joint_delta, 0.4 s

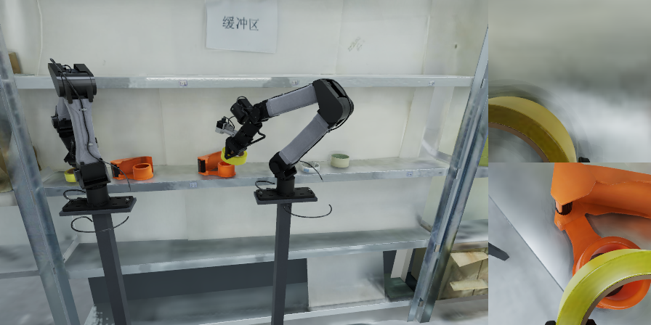R joints 43 49 29 -30 -2 -8, 176 -125 107, 43 48 -77, 78 -63 4, 19. L joints 34 85 42 -28 17 38, 266 439 33, 41 -7 -91, -12 -99 2, 15. Camera -841 -55 435, 94 -12 -33, -13 -99 0

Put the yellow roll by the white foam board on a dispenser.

R508560497582539496481 L500500501500500500485
